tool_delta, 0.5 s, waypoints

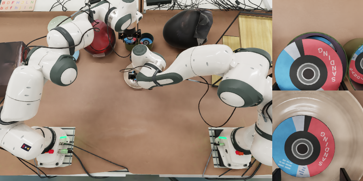R 11 1010 419, 2 100 -2, 100 -2 4, 89. L -55 942 678, -1 100 4, 100 1 5, 87. Camera 1038, -2 95 32, 100 2 0

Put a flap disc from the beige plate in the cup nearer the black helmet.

R515489512502502500500 L504507511499499504483
